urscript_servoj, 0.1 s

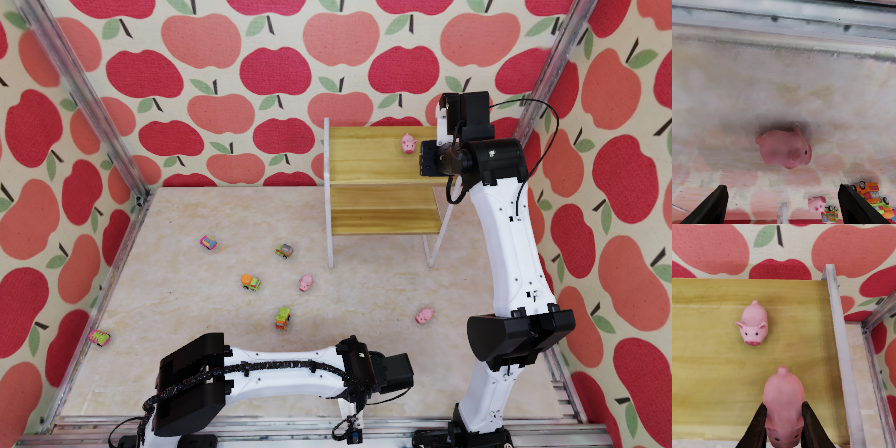R joints 7 106 134 -67 4 5, 469 -255 386, 76 2 -65, 1 -100 -2, 23. L joints -78 117 88 -60 -21 96, 138 -66 61, 36 5 -93, -9 100 1, 79. Camera -110 -40 890, 63 -1 -78, -2 -100 0
servoj([0.1250, 1.8565, 2.3334, -1.1755, 0.0692, 0.0914]) # right
rq_move(191) # right
servoj([-1.3676, 2.0505, 1.5385, -1.0400, -0.3710, 1.6763]) # left
rq_move(39) # left

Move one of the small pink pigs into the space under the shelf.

servoj([0.1237, 1.8650, 2.3560, -1.1656, 0.0966, 0.0871]) # right
rq_move(202) # right
servoj([-1.3656, 2.0485, 1.5431, -1.0470, -0.3772, 1.6742]) # left
rq_move(37) # left
